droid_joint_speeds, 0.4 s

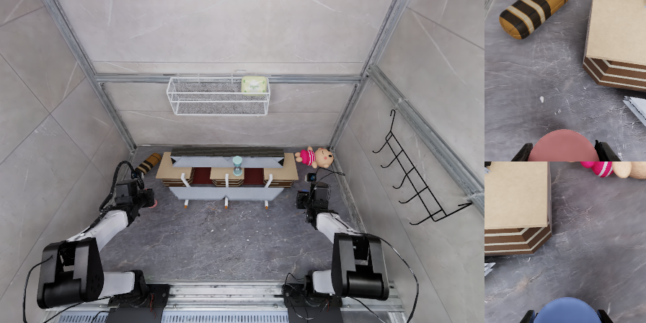R joints -4 80 32 8 -1 -1, 367 -335 86, 76 -6 -65, -7 -100 0, 42. L joints 8 77 36 0 0 1, 364 358 101, 74 10 -67, 14 -99 0, 43. Camera -125 -53 888, 65 -1 -76, 0 -100 0

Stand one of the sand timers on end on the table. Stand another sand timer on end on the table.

[-0.01, 0.00, 0.01, -0.01, -0.01, -0.01, 0.59, 0.00, 0.08, -0.04, 0.08, -0.01, 0.01, 0.60]
